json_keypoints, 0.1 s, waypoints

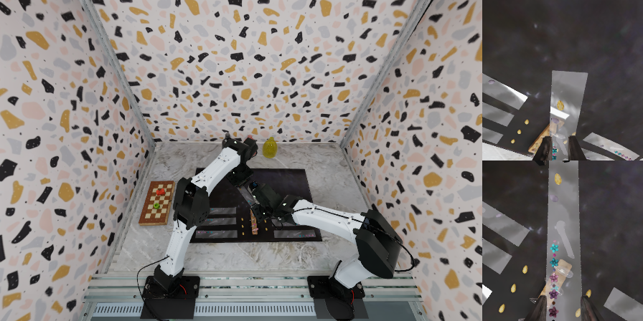R 278 -20 95, 47 29 -83, 54 -84 1, 31. L 373 50 125, 4 -6 -100, 61 -79 7, 14. Camera -122 60 878, 65 -1 -76, 0 -100 1
{"right": {"points": [220.8, -55.4, 194.8, 263.9, 1.0, 94.8, 291.1, -41.7, 95.3]}, "left": {"points": [368.7, 57.3, 244.9, 383.6, 37.0, 126.3, 363.1, 63.7, 124.0]}}

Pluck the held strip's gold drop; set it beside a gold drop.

{"right": {"points": [214.9, -59.3, 198.6, 259.5, -4.4, 99.6, 282.3, -37.4, 99.6]}, "left": {"points": [369.4, 57.8, 240.5, 383.0, 41.8, 121.2, 362.6, 67.3, 120.0]}}
